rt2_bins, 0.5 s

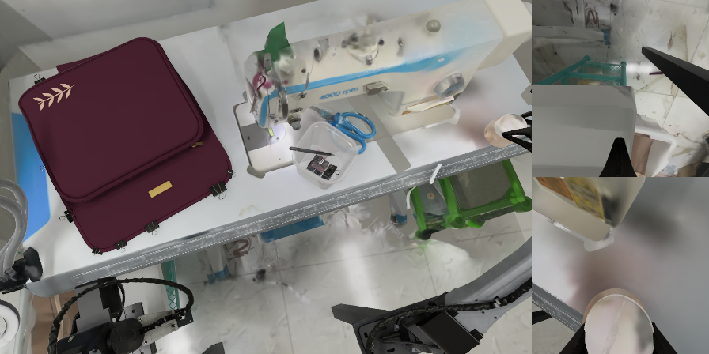R 316 -608 48, 55 32 -77, 50 -87 0, 51. L 148 257 -40, 3 0 -100, -100 -2 -3, 0. Camera 143 -10 751, 30 -7 -95, -29 -96 -1

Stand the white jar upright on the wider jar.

0 129 127 129 128 125 127 70 128 128 128 128 128 128 255
